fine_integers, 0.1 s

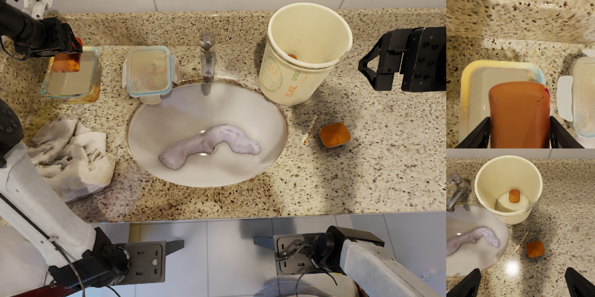R 269 -263 313, 63 1 -78, 1 -100 0, 90. L 507 372 115, 41 -7 -91, 3 -100 9, 64. Camera 54 3 564, 35 -4 -94, -5 -100 2
26944,-26286,31292,-29614,-138,-10415,9043,50687,37180,11497,29937,808,6346,6375

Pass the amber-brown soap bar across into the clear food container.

26565,-26549,30078,-29971,-29,-9557,9092,50175,38217,10855,30421,549,5882,5052
